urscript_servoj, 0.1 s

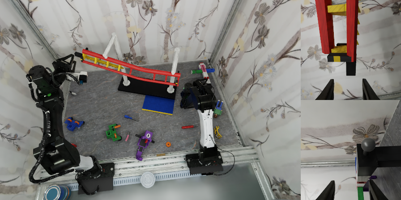R joints 3 138 62 79 64 91, 485 -424 80, 48 -88 2, 5 1 -100, 49. L joints 16 85 78 5 40 104, 459 327 412, 92 -40 -5, 6 25 -97, 42. Camera -129 -4 961, 50 -3 -86, -10 -99 -2
servoj([0.0596, 2.4044, 1.0831, 1.3859, 1.1243, 1.5923]) # right
rq_move(127) # right
servoj([0.2867, 1.4843, 1.3673, 0.0875, 0.6983, 1.8104]) # left
rq_move(144) # left

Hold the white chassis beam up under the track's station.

servoj([0.0643, 2.4270, 1.0929, 1.3675, 1.1288, 1.5786]) # right
rq_move(130) # right
servoj([0.2884, 1.4855, 1.3609, 0.0950, 0.6968, 1.8068]) # left
rq_move(142) # left
